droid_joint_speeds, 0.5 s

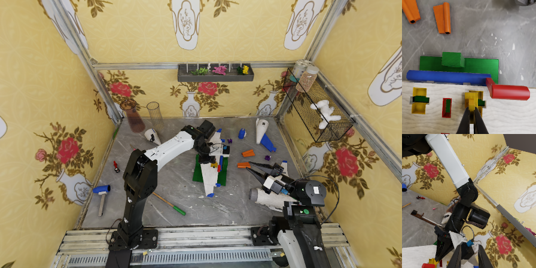R joints -4 22 20 22 -64 -25, 169 -166 328, 48 87 15, 59 -44 68, 19. L joints -41 120 104 -58 23 54, 308 -52 135, -6 -47 -88, -99 14 -1, 5. Camera -109 17 849, 64 -1 -77, -2 -100 0

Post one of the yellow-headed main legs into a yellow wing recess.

[0.00, 0.00, 0.00, 0.00, 0.00, 0.00, 0.79, 0.00, 0.00, 0.00, 0.00, 0.01, 0.00, 1.00]
